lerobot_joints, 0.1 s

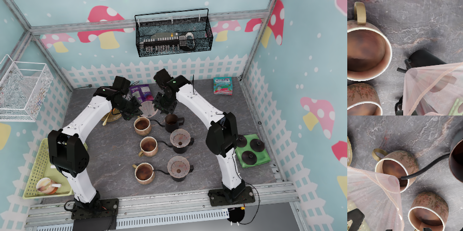R joints 33 119 119 -68 -14 60, 382 -6 194, 16 40 -90, -38 -82 -43, 28. L joints -23 108 97 -56 18 -53, 390 86 175, 22 -43 -87, 40 -78 48, 6. Camera -137 -48 933, 55 -3 -84, -8 -100 -2
{"right_j1.pos": 33.0, "right_j2.pos": 119.4, "right_j3.pos": 119.3, "right_j4.pos": -68.0, "right_j5.pos": -14.2, "right_j6.pos": 60.4, "right_grip.pos": 30, "left_j1.pos": -22.9, "left_j2.pos": 107.9, "left_j3.pos": 97.1, "left_j4.pos": -56.3, "left_j5.pos": 18.4, "left_j6.pos": -53.2, "left_grip.pos": 7}

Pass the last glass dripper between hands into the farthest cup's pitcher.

{"right_j1.pos": 33.4, "right_j2.pos": 120.5, "right_j3.pos": 118.4, "right_j4.pos": -64.8, "right_j5.pos": -14.2, "right_j6.pos": 60.9, "right_grip.pos": 30, "left_j1.pos": -22.9, "left_j2.pos": 107.9, "left_j3.pos": 97.1, "left_j4.pos": -56.3, "left_j5.pos": 18.4, "left_j6.pos": -53.2, "left_grip.pos": 0}
